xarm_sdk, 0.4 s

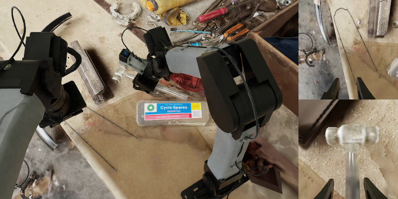R 404 -185 16, 42 31 -85, 58 -82 -1, 51. L 327 56 175, 29 2 -96, 3 -100 -1, 29. Camera 22 -8 681, 40 -23 -89, -50 -87 0
right.set_servo_cartesian([403.7, -184.6, 15.8, -179.2, -31.3, 34.8])
right.set_gripper_position(467)
left.set_servo_cartesian([327.0, 56.1, 174.8, -179.5, -16.7, 1.4])
left.set_gripper_position(271)

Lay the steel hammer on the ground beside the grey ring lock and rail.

right.set_servo_cartesian([402.7, -187.4, 14.8, -179.3, -30.7, 33.8])
right.set_gripper_position(456)
left.set_servo_cartesian([327.2, 55.5, 175.8, -179.5, -16.8, 1.3])
left.set_gripper_position(275)
